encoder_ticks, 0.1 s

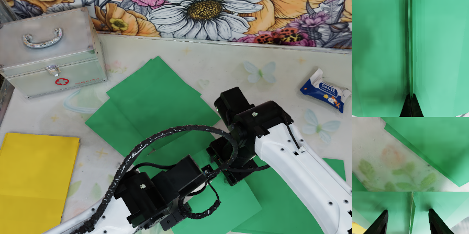R joints 28 116 95 -71 -14 82, 313 -91 93, -15 19 -97, -81 -59 1, 54. L joints -50 101 74 -49 1 4, 232 16 92, 13 -19 -97, -82 -58 0, 2. Camera 149 3 772, 40 3 -92, 8 -100 0
2366,3373,3128,1242,1891,2978,54,1475,3195,2886,1487,2060,2093,2

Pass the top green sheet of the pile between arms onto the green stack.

2365,3375,3120,1253,1891,2983,31,1475,3195,2886,1487,2060,2093,0
